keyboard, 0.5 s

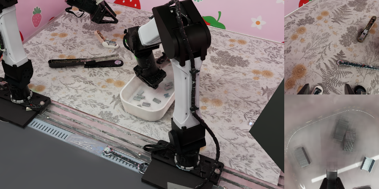R 30 758 855, 19 95 25, 64 7 -77, 11. L -121 638 1116, 80 58 15, 20 -2 -98, 47. Camera 795, -1 69 73, 100 2 0

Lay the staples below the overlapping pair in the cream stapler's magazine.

R> w1 x3
